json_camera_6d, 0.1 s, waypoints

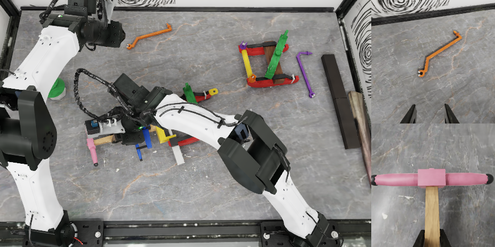R -198 40 837, -61 44 66, -31 -90 31, 14. L -195 -255 866, 28 -21 94, 95 20 -24, 30. Camera 853, 2 -36 -93
{"right": {"position": [-0.198, 0.040, 0.837], "rotation": [-0.724, 0.017, -0.690, -0.313, -0.899, 0.306], "gripper": 0.014}, "left": {"position": [-0.195, -0.255, 0.866], "rotation": [0.137, -0.956, -0.261, 0.950, 0.202, -0.239], "gripper": 0.030}}

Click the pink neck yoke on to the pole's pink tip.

{"right": {"position": [-0.183, 0.042, 0.873], "rotation": [-0.848, 0.034, -0.529, -0.237, -0.917, 0.321], "gripper": 0.000}, "left": {"position": [-0.183, -0.267, 0.934], "rotation": [0.348, -0.913, -0.212, 0.920, 0.376, -0.114], "gripper": 0.029}}
